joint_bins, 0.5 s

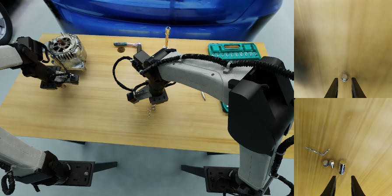R joints 44 125 95 -59 0 -62, 297 -23 33, 0 0 -100, 96 29 0, 26. L joints 17 112 71 -40 2 107, 368 419 21, 17 1 -99, -99 0 -17, 21. Camera 57 -3 575, 41 3 -91, 4 -100 -2

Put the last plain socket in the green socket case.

127 130 123 135 127 127 67 128 128 128 128 128 128 60
